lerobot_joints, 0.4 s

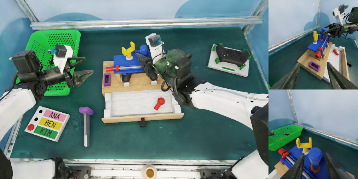R joints 35 101 56 35 -1 0, 426 -2 209, 80 57 -17, 58 -81 0, 50. L joints 10 83 46 5 64 27, 367 216 207, 52 -82 -23, -84 -54 3, 67. Camera 2 6 708, 47 5 -88, 2 -100 -5
{"right_j1.pos": 35.2, "right_j2.pos": 100.7, "right_j3.pos": 55.7, "right_j4.pos": 35.3, "right_j5.pos": -0.5, "right_j6.pos": 0.4, "right_grip.pos": 55, "left_j1.pos": 9.7, "left_j2.pos": 83.5, "left_j3.pos": 46.5, "left_j4.pos": 4.8, "left_j5.pos": 64.0, "left_j6.pos": 27.3, "left_grip.pos": 74}

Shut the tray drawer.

{"right_j1.pos": 35.4, "right_j2.pos": 92.9, "right_j3.pos": 49.5, "right_j4.pos": 33.6, "right_j5.pos": -0.4, "right_j6.pos": 0.4, "right_grip.pos": 55, "left_j1.pos": 8.6, "left_j2.pos": 80.1, "left_j3.pos": 51.2, "left_j4.pos": -19.0, "left_j5.pos": 54.3, "left_j6.pos": 23.1, "left_grip.pos": 66}
